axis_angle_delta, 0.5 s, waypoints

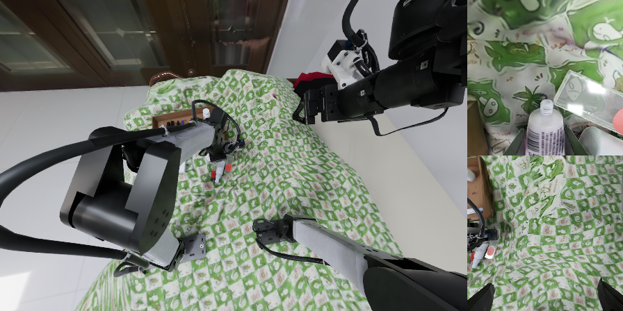R 278 -233 326, 46 1 -89, 0 -100 -1, 92. L 333 0 19, 9 -20 -98, -99 -7 -8, 32. Camera 89 17 568, 39 -13 -91, -15 -99 7

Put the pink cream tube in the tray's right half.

right position: 0.0 0.0 0.0; rotation: 0.11 -0.93 -0.36 0.1; gripper: 9.2
left position: 2.1 0.2 4.5; rotation: -0.82 0.57 -0.06 0.5; gripper: 2.2
